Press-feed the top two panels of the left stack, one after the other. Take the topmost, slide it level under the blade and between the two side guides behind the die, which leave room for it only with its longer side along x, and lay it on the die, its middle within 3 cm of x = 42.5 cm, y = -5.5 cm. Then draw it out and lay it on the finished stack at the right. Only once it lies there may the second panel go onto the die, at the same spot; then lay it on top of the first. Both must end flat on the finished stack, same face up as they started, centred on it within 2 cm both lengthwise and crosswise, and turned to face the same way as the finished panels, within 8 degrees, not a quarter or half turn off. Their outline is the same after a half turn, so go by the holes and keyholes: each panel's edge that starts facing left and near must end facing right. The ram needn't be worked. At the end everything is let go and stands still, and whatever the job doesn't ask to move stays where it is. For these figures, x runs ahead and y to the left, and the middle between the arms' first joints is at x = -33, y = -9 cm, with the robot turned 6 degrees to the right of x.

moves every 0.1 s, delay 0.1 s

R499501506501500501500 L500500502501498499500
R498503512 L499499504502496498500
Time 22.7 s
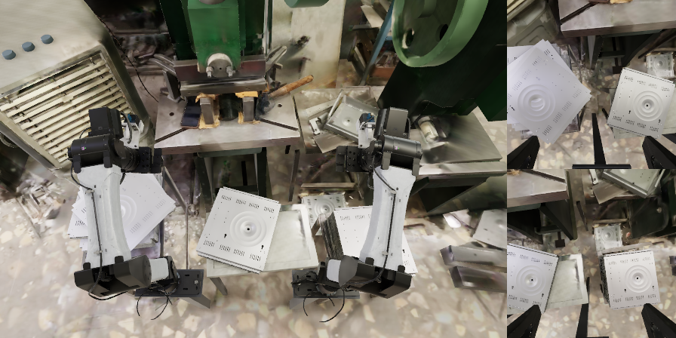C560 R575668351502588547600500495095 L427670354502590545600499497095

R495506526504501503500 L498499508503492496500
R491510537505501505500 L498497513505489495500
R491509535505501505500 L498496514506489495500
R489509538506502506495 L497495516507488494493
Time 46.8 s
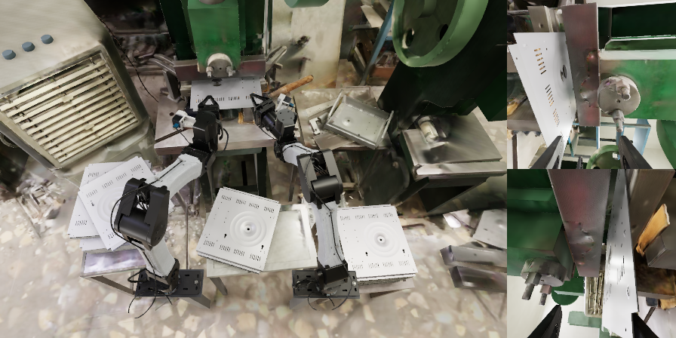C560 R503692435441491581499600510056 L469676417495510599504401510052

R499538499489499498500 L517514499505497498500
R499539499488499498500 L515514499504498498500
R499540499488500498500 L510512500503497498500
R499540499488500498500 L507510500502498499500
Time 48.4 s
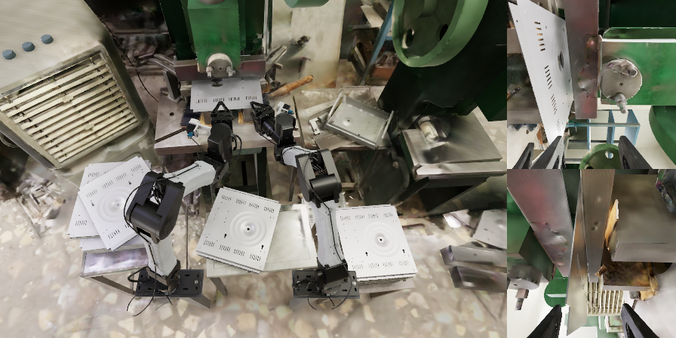C560 R503703435441501581501600499056 L478682415493503600501400503052

R500497500
R500497500 L501498500
R500497500
R500497500
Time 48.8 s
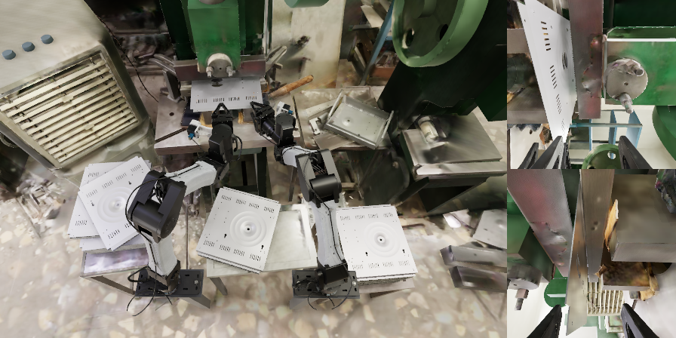C560 R503703435441501581501600499056 L479682415493503600502400503052

R500497500
R501497500
R501497500
R500497500
R502497497 L500505503
R505496493 L500510506
R511495485 L499523512501500499500
R514488478 L498532517
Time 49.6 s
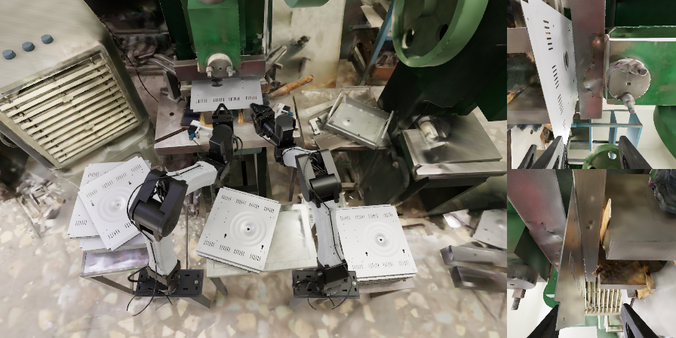C560 R504707433441504581502600496056 L479686416493503600502400504052

R514477481504499501500 L499526515
R523467481507497502500 L496522519502501498500
R530465479508495503500 L495514523504501497500
R525469481507495503500 L497506521505502496500
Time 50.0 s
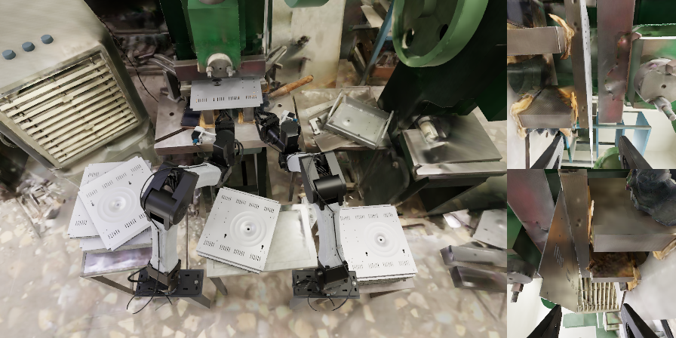C560 R509708428441506581502600494056 L479697420492506600503400506052

R528469483507493503500 L498502523504502497500
R528469483507489504500 L499495524504502497500
R530471480506488504500 L500492526504502497500
R534472478506487503496 L498494525503502497500
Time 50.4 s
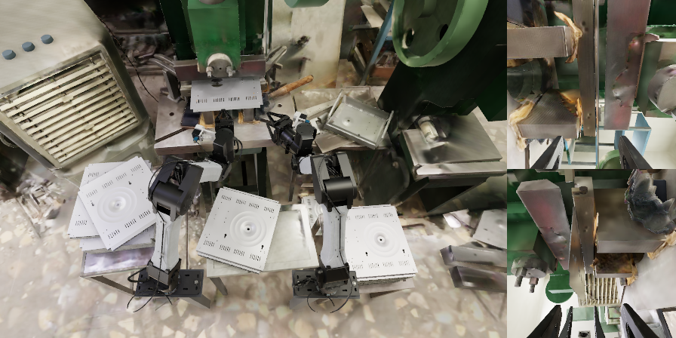C560 R522705424437503578499600496056 L478701428493503600501400503052

R533472475506486503500 L498498522
R530473472506484502500 L498499521
R529474469506484502500 L499500516500501499460
R528476466505484501500 L499501512499501499460
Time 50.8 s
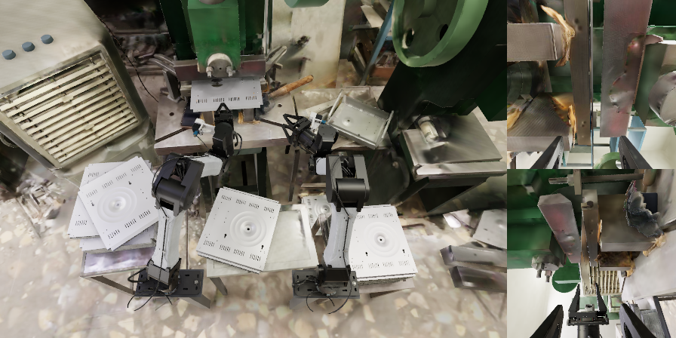C560 R536703419431500572497600497053 L478700433493501600500400501032

R527478465505484501500 L499503509499501499468
R525479463505484500500 L499503507498501500488
R525481461504484499500 L498502506
R524483460504485498500 L498500506
